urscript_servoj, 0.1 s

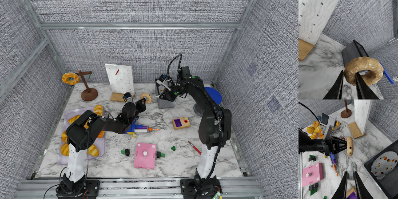R joints 9 111 102 -53 -41 -40, 439 -124 206, 24 69 -68, 88 -45 -15, 17. L joints -37 121 60 49 -13 -47, 469 -9 127, 90 -41 -18, -17 -70 69, 25. Camera -128 -44 878, 63 -1 -78, -1 -100 0
servoj([0.1562, 1.9377, 1.7745, -0.9248, -0.7070, -0.7046]) # right
rq_move(208) # right
servoj([-0.6484, 2.1052, 1.0554, 0.8603, -0.2259, -0.8258]) # left
rq_move(186) # left

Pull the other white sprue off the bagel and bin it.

servoj([0.1472, 1.9704, 1.8096, -0.9423, -0.7102, -0.7134]) # right
rq_move(255) # right
servoj([-0.6315, 2.0847, 1.0372, 0.8633, -0.2331, -0.8187]) # left
rq_move(255) # left
